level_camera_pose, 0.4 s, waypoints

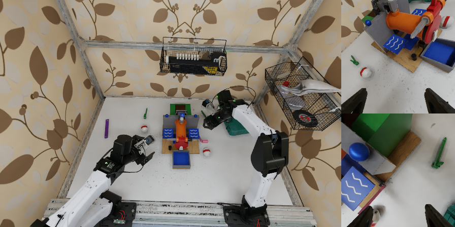R 229 742 552, -32 90 29, 76 6 65, 73. L -104 718 387, 51 55 66, 60 31 -73, 85. Camera 879, 1 77 64, 100 -1 0
R557686388468590529576506565073 L474679347551555566560531427085

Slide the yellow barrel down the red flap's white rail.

R587691412484573566597499524094 L448667349564542564570502429086
